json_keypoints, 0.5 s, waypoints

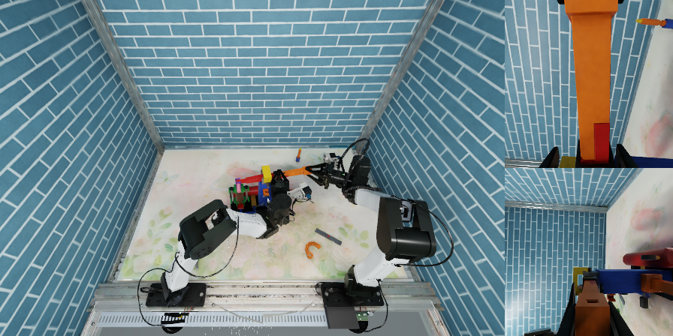R 397 -186 220, 40 91 -10, 2 -12 -99, 24. L 378 -71 211, 100 -6 2, 2 -12 -99, 47. Camera -123 35 861, 64 0 -77, 0 -100 -1
{"right": {"points": [348.8, -295.2, 232.3, 396.4, -183.4, 242.0, 397.5, -188.6, 198.5]}, "left": {"points": [257.9, -63.6, 208.0, 378.2, -74.5, 177.5, 377.1, -66.5, 244.3]}}

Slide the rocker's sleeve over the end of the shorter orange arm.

{"right": {"points": [349.0, -295.2, 232.5, 396.9, -184.8, 230.3, 397.4, -187.2, 210.4]}, "left": {"points": [262.7, -65.7, 202.8, 382.9, -76.8, 171.8, 382.0, -68.5, 238.8]}}
